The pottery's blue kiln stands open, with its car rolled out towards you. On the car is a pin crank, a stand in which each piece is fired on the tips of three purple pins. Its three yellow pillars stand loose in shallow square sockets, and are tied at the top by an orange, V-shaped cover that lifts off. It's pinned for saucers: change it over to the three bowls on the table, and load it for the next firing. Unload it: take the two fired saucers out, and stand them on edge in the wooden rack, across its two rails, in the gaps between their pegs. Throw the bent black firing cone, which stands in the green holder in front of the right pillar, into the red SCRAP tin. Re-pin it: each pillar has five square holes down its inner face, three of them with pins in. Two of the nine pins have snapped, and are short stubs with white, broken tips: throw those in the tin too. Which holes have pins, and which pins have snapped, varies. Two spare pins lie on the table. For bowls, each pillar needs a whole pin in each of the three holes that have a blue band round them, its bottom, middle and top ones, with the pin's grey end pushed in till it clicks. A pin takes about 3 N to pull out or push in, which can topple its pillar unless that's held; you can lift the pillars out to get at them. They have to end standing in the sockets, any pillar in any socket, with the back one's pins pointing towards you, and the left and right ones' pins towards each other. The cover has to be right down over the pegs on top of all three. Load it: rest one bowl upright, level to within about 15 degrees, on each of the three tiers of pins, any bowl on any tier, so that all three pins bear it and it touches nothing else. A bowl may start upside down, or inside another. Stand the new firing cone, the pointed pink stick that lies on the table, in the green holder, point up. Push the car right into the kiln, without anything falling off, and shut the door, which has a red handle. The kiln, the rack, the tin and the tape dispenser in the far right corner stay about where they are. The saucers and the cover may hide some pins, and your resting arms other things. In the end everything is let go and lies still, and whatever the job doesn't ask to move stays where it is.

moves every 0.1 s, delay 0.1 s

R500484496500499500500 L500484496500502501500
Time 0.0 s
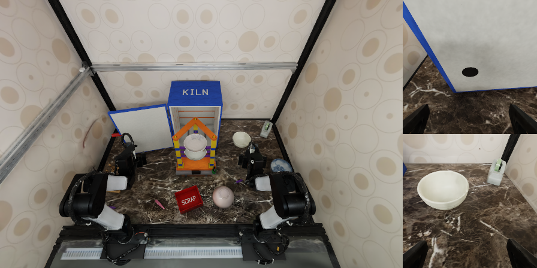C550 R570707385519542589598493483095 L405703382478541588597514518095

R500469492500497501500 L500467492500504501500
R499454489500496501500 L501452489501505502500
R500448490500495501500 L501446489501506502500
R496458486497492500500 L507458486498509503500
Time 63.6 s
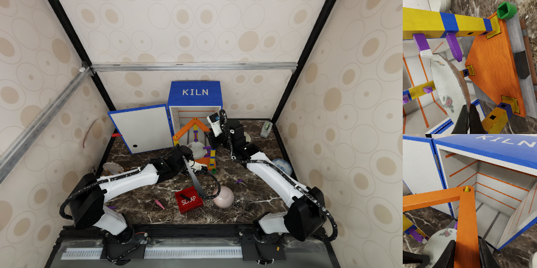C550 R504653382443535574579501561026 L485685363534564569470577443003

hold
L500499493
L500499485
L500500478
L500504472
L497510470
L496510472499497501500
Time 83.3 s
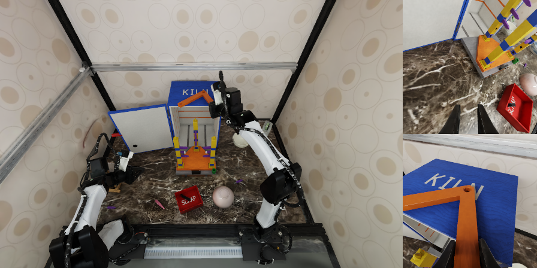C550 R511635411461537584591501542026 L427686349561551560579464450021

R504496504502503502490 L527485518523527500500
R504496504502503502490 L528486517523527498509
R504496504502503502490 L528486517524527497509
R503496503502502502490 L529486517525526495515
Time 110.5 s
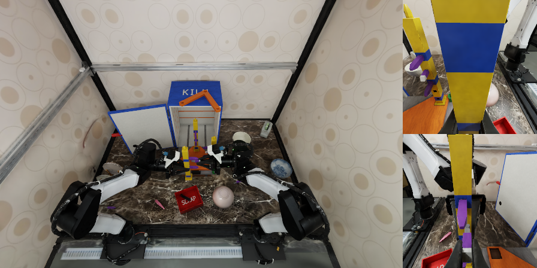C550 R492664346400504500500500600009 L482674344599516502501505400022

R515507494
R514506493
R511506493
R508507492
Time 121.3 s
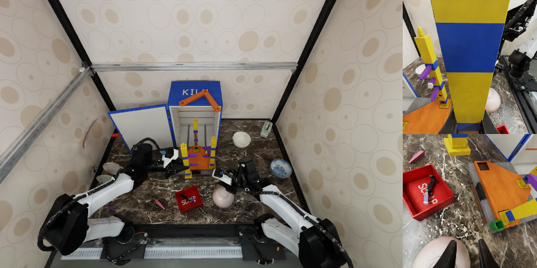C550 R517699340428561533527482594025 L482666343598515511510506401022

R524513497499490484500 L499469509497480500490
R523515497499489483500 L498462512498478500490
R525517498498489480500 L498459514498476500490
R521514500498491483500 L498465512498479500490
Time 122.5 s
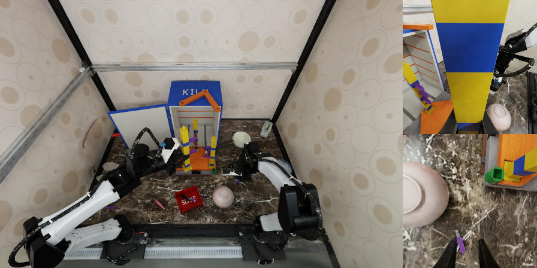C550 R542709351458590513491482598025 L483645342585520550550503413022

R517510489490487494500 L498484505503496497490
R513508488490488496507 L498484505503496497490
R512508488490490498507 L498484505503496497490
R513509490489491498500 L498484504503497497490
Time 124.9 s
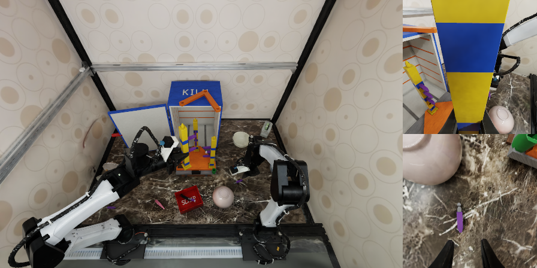C550 R553714354467594493468496595031 L483643343583518552553503415022

R500503490494499501500 L500492501
R499502493496499500500 L500492501
R499501496 L500492501
R499500497 L500492501
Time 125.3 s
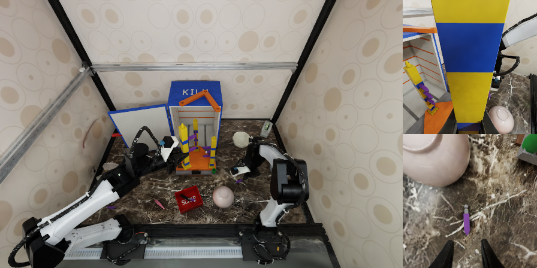C550 R553714352466593488468500595031 L483643343583518552553503415022

R499500497 L500492501
R499500498 L500493501
R499500498 L500496500
R499500498 L501498500
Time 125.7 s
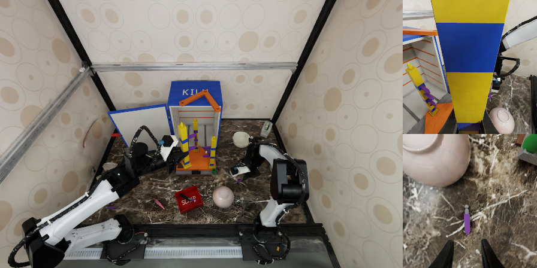C550 R553714352466593488468500595031 L483642344583517553553503415022

R499500498
R499500498
hold
hold
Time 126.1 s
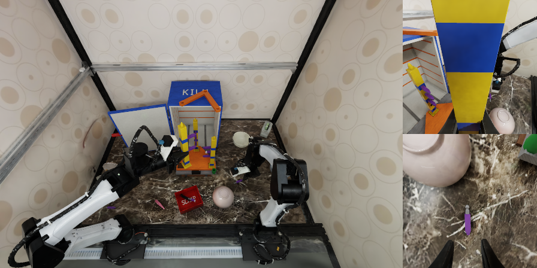C550 R553714351466593488468501595031 L483642344583517553553504416022

hold
hold
R501510501501499498500
R502518502502498495500
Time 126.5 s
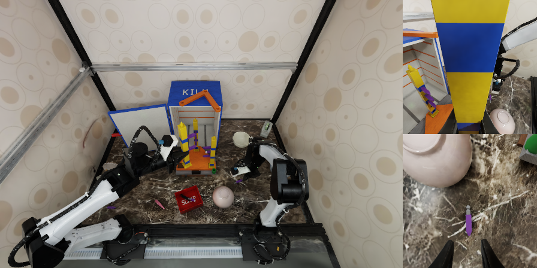C550 R553714351466593487468501595031 L483641344583516553553504415022

R503520502503498495500
R502522501503498495500
R501519503503498496500
R501518504503498496500
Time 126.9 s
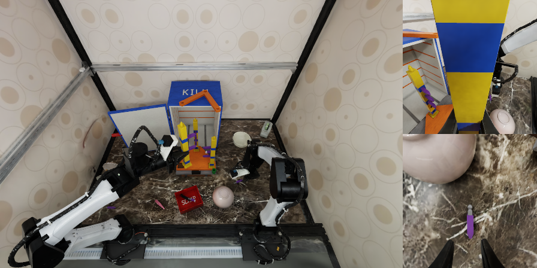C550 R554719351470595487466502594031 L483641344583516553553504415022

R500516503503499497500
R500515502503499497500
R500514501502500498500
R500514502
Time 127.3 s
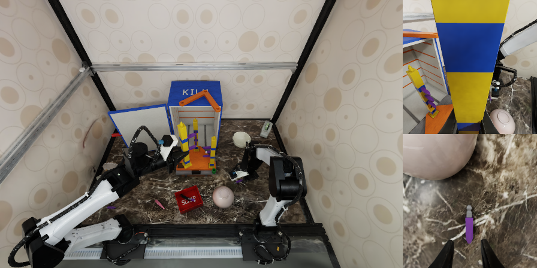C550 R554723351473596488465502594031 L483641344583516553553504415022

R500514501
R499511500
R499508500
R499505500
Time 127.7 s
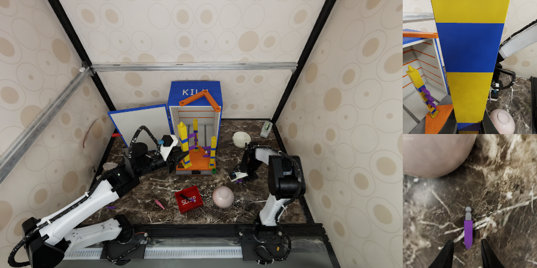C550 R554725352474596488465502593031 L483641344583516553553504415022

R499505500
R499505499
R499505499
R499505499
R499505498
R499505498
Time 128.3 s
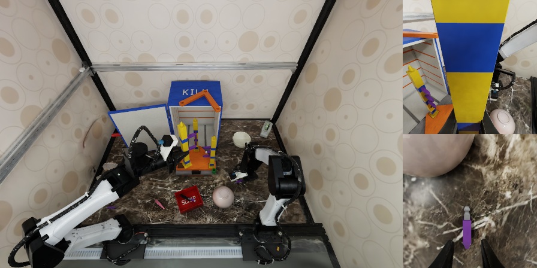C550 R554725352474596489465501593031 L483641344583516553553504415022

R499504498
R499503499
R499503499
R499502499
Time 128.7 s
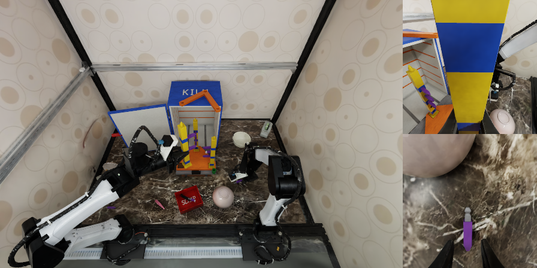C550 R554726352474596489464501593031 L483641344583516553553504415022

hold
hold
hold
hold
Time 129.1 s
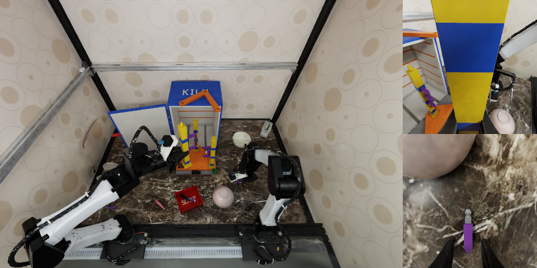C550 R554727352474596489465501594031 L483641344583516553553504415022

R500501500
R500503501
R500504501
R500506501
R500505500500499500468
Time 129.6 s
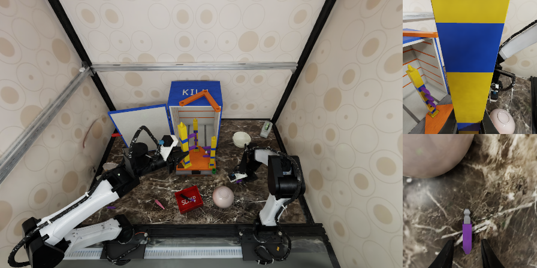C550 R554727352474596490465501594031 L483641344583516553553504415022

R500503500500499500468
R501503500500499500488
R500503500500500500492
R500503501500500500492
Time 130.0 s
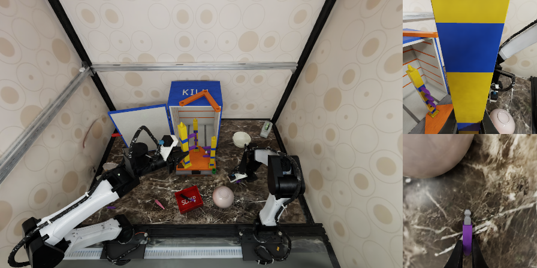C550 R554727352474596489465501594009 L483641344583516553553504415022

R501503500500500500492
R500503500
R500503500
R500503500
R500503500
R500503500
R500503500
R500503500
R500503500
R500491500501499500492
R500480500503500500492
R497468500506499500492
R493457499510498500492
R487451498515497500492
R482451496517497500492
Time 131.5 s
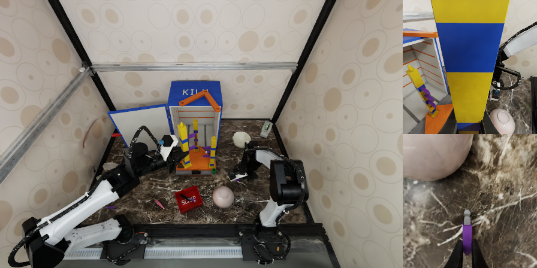C550 R553722352474596494464496593009 L483641344583516553553504415022

R479453493519497501492
R478455492520497501492
R478455494522497503492
R478454498524497504492
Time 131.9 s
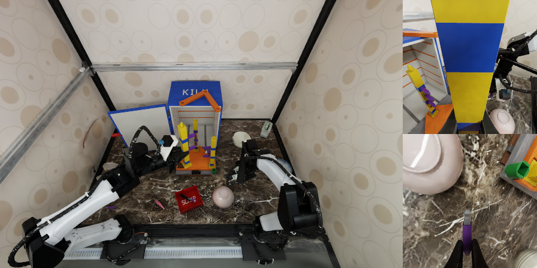C550 R545706351473595516458474587009 L483641344583516553553504415022

R477453501525498506492
R476453502525498507492
R476453503526499508492
R476454504526499510492
